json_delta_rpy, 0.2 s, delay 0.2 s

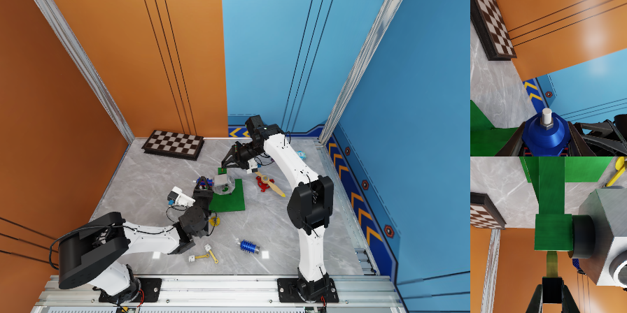R 391 -18 221, -6 80 -59, -100 -8 0, 19. L 326 71 189, 100 7 1, 1 -35 94, 39. Camera -54 -64 796, 64 1 -77, 0 -100 -1

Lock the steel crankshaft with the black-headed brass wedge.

{"right": {"position": {"x": -2.0, "y": 0.8, "z": 4.6}, "rotation": {"roll": -0.1, "pitch": 0.0, "yaw": 0.0}, "grip": 0.00}, "left": {"grip": 0.31}}
